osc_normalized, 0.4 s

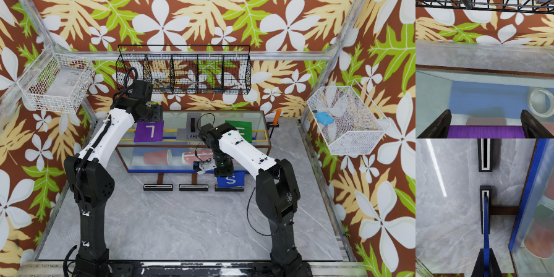R 326 -123 127, 0 -14 -99, 100 -2 0, 4. L 551 184 235, 64 3 -77, 5 -100 0, 75. Camera -118 -54 895, 63 0 -77, -1 -100 0

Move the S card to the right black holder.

[0.000, 0.016, -0.014, -0.010, 0.006, 0.003, 1.00, 0.000, 0.000, 0.000, 0.000, 0.000, 0.000, -0.62]
